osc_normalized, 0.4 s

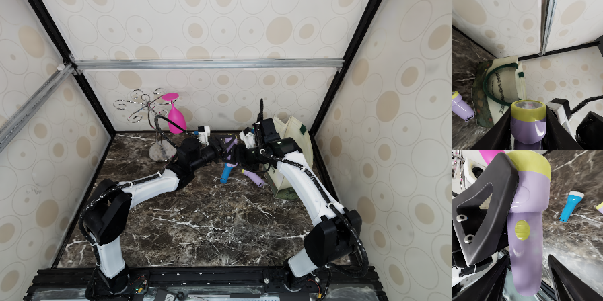R 338 -91 266, 29 67 -68, 11 -73 -68, 62. L 421 -92 284, 59 -81 0, -16 -11 98, 44. Camera -120 -59 878, 64 -2 -77, -1 -100 1

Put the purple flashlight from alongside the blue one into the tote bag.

[0.002, 0.003, 0.000, 0.001, 0.004, 0.010, 0.58, -0.006, 0.001, 0.006, 0.000, 0.000, 0.000, 0.38]
